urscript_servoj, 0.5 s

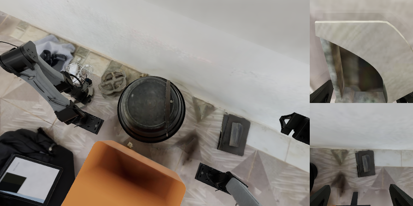R joints -13 78 98 -83 -6 -12, 279 -419 497, 47 -1 -88, -1 -100 1, 92. L joints 52 132 27 14 0 61, 117 516 14, -1 -2 -100, -17 -99 2, 92. Camera 62 -13 997, 20 9 -98, 39 -92 0
servoj([-0.2340, 1.3536, 1.7086, -1.4497, -0.0991, -0.2043]) # right
rq_move(0) # right
servoj([0.9068, 2.3021, 0.4726, 0.2379, 0.0052, 1.0689]) # left
rq_move(2) # left

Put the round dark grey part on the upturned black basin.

servoj([0.0524, 1.3254, 1.6464, -1.4631, -0.0023, 0.0006]) # right
rq_move(19) # right
servoj([0.9081, 2.0362, 0.4391, 0.0158, 0.0024, 1.0826]) # left
rq_move(1) # left
